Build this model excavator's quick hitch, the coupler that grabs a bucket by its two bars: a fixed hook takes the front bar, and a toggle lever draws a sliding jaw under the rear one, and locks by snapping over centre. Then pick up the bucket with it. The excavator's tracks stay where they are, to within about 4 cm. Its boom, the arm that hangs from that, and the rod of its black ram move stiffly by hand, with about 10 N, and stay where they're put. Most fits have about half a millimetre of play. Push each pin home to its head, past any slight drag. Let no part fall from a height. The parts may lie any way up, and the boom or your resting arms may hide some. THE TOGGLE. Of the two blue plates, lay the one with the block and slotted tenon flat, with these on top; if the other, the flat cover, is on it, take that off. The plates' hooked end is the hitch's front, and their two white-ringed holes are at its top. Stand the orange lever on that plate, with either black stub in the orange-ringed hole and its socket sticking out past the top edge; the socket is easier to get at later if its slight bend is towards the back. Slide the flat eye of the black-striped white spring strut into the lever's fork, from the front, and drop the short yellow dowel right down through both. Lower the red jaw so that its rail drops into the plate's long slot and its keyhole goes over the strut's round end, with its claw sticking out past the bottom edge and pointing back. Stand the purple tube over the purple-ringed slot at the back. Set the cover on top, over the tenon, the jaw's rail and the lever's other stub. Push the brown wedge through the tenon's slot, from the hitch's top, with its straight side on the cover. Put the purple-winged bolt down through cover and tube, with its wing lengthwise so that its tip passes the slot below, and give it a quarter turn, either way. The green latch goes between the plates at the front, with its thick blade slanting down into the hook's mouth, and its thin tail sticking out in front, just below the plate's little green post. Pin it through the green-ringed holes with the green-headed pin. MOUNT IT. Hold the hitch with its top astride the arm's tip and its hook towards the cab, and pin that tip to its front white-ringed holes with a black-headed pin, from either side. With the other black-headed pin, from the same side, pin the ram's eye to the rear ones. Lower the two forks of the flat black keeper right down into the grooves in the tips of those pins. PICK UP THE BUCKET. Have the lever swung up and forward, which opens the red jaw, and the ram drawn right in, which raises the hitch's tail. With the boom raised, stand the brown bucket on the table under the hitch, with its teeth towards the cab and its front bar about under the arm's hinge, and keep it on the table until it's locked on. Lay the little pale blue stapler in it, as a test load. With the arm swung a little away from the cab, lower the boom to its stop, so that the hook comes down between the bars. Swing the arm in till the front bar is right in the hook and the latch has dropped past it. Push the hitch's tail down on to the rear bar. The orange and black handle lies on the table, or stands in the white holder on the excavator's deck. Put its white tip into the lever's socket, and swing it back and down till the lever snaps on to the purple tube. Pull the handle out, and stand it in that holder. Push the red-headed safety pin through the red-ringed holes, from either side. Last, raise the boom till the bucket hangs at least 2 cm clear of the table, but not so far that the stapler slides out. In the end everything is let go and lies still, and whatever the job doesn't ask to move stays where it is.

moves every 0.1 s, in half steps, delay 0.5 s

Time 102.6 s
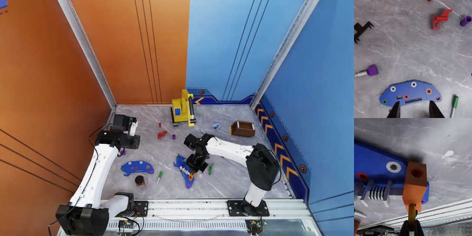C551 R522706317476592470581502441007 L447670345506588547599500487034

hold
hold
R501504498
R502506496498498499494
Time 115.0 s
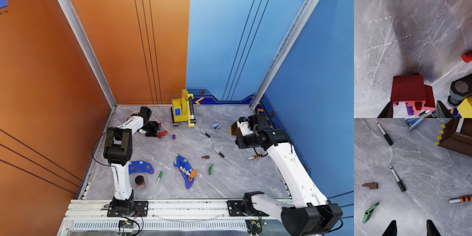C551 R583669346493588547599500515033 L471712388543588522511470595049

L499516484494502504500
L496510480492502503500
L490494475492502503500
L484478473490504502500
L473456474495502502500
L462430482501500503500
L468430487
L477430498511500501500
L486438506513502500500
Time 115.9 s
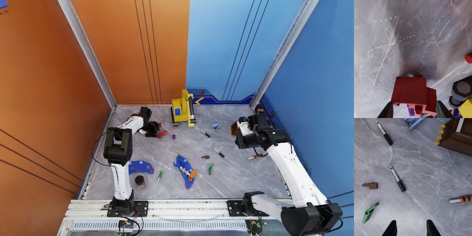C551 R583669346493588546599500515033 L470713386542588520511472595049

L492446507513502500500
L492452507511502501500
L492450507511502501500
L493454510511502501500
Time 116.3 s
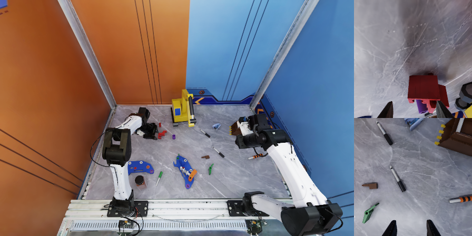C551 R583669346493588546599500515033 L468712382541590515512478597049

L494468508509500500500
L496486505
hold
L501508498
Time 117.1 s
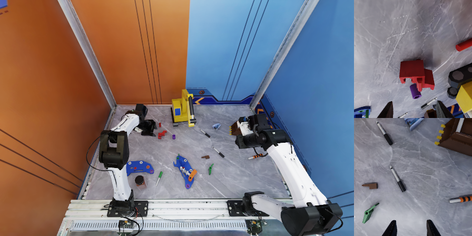C551 R583669346493588546599500515033 L466703383541589521512472595049

L500506500
L500506500
L500506500
L500506500
L505514509503498499500
L510520520504496500500
L518540518
L524558509497496501500
L525564503494498499500
L528556502
L521544501
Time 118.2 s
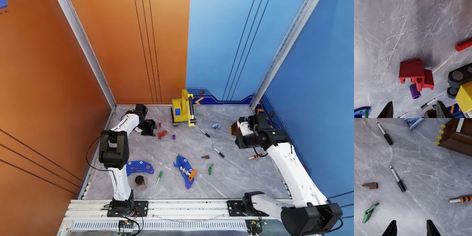C551 R583669346493588546599500515033 L466703384541588522512471595049

L517538497496498500500
L513528495
L510522494
L508520493
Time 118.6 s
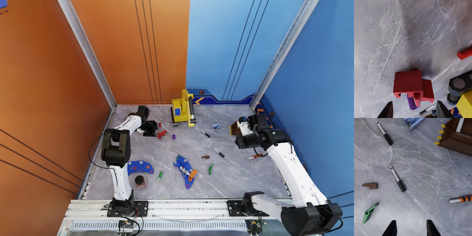C551 R583669346493588546599500515033 L468710386541589522512471595049

L508520493
L508520493
L508520493
L508520493
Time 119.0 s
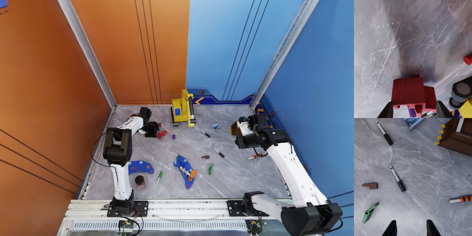C551 R583669346493588546599500515033 L470712387541588523512470595049

L506520492
L503520490
L501520489
L500518491
L498512495
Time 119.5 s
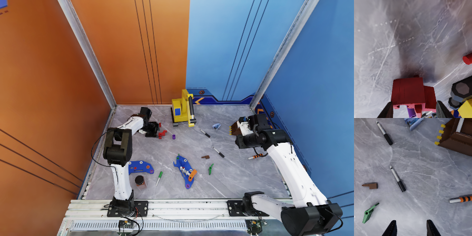C551 R583669346493588546599500515033 L470712387541588523511470595049

L498488504
L498474508505500498500
L498474508505500498500
L487460489498502499500
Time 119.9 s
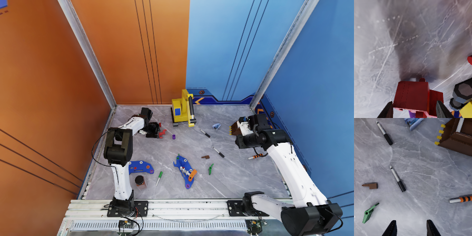C551 R583669346493588546599500515033 L471715386541589521511472595049

L477446469491504500500
L472418480501502498500
L466396501512500497500
L478414509515500496500
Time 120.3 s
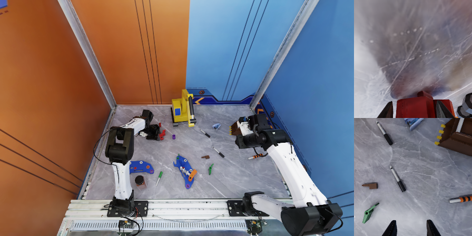C551 R583669346493588546599500515033 L471718385540590518511475596049

L491444509511502496500
L500474500504504497500
L503486499
L504486502504504497500
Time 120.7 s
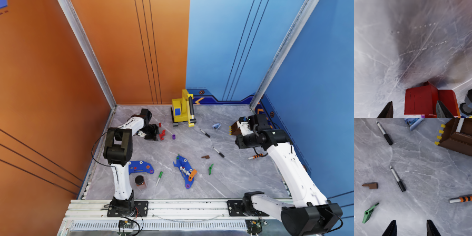C551 R583669346493588546599500515033 L468713382539591515511479597049

L505484504504504497500
L505486504504504497500
L503486504
L501492503
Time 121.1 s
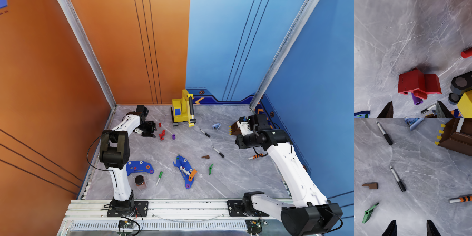C551 R583669346493588546599500515033 L466706383539590520510475596049

hold
hold
hold
hold
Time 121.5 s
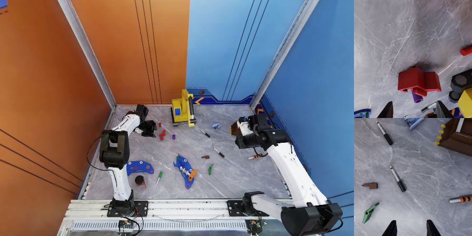C551 R583669346493588546599500515033 L466705383540590520511474596049

L496502500503504508500
L494506499505510513500
L495510497509524528505
L496512498511536541505
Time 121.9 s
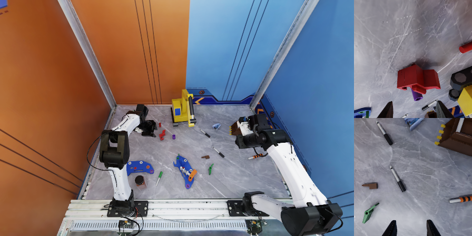C551 R583669346493588546599500515033 L467704383541589520512474596049

L504512500514550553505
L513514500514562562500
L514516498511568570500
L510522498509570573500
L508526497505568573505
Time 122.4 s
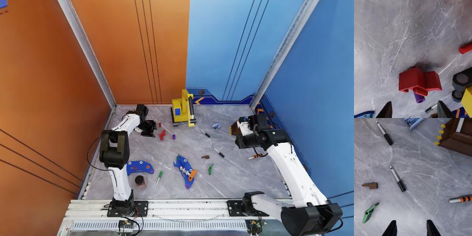C551 R583669346493588546599500515033 L466705383537591520519472594053

L506524496505566573505
L507518499503556563500
L506514501503548555500
L501516503501534540500
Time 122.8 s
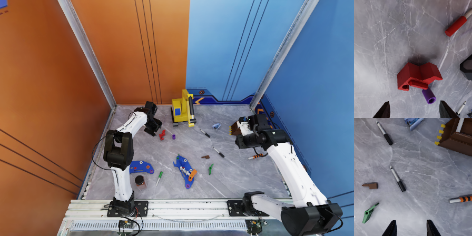C551 R583669346493588546599500515033 L471701384520596522554471579056

L496520503500522531500
L492524503498512523500
L492524503498506519500
L492524503498502514500
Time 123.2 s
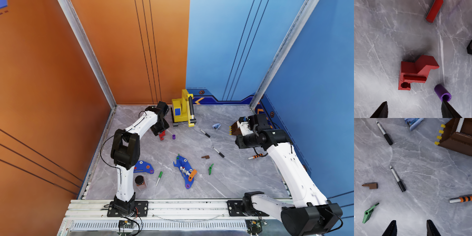C551 R583669346493588546599500515033 L476701383501597524582486555061

L492524503498500513500
L493526501498500513500
L495524502498500513500
L495522502497500510500
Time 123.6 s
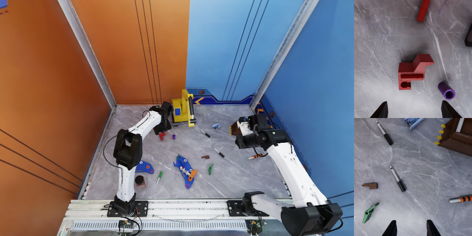C551 R583669346493588546599500515033 L478700383494597525589494544061

L497516501499500506500
L496506503
hold
hold
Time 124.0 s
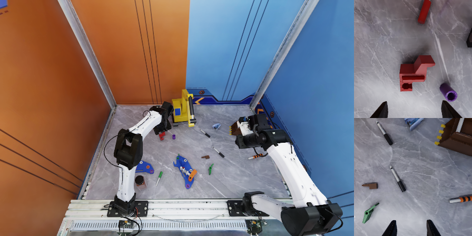C551 R583669346493588546599500515033 L477700384492596525590496544061

hold
hold
hold
hold
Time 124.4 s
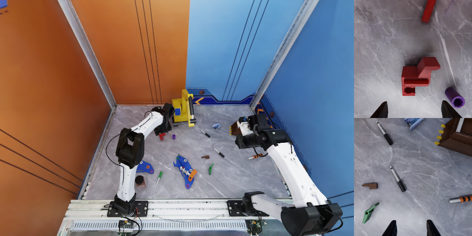C551 R583669346493588546599500515033 L477703384488596524590500544061

hold
hold
L502510505501502498500
L505518513504502497500
